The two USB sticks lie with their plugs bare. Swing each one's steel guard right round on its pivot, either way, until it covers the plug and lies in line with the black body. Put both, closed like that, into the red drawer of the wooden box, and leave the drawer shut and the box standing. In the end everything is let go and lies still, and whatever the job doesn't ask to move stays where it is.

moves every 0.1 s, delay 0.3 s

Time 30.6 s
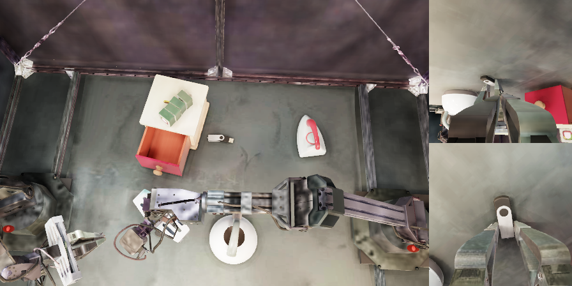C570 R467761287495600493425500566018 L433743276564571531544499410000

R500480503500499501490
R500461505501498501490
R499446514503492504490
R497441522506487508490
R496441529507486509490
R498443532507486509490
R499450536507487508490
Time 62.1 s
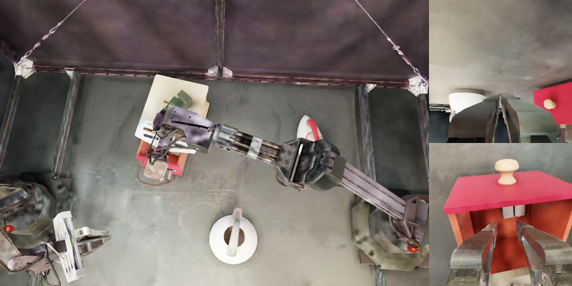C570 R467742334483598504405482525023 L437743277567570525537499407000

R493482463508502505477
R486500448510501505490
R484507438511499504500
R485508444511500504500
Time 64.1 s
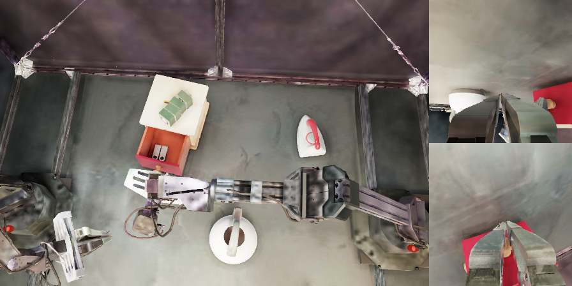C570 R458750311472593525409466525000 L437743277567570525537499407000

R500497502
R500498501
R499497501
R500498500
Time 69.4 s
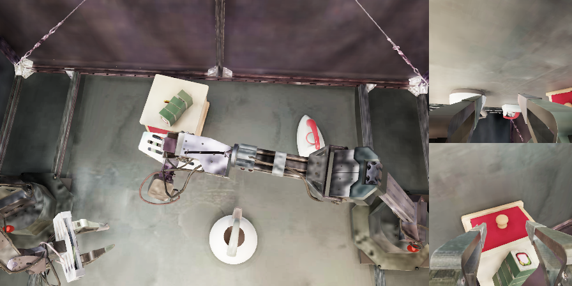C570 R468733328472593525409466524049 L437743277567570525537499407040

hold
hold
hold
hold
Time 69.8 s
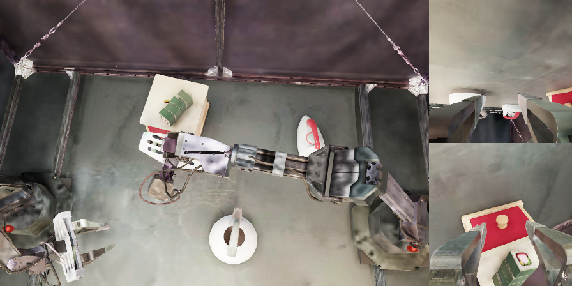C570 R468733328472593525409466524049 L437743277567570525537499407040

hold
hold
hold
hold
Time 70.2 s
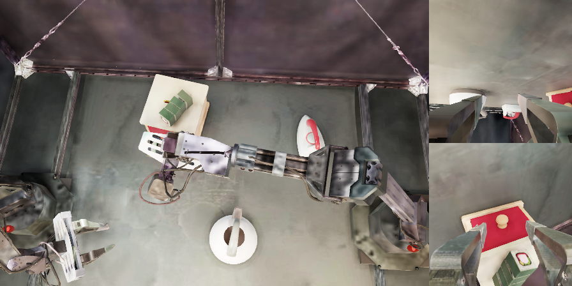C570 R468733328472593525409466524049 L437743277567570525537499407040

done
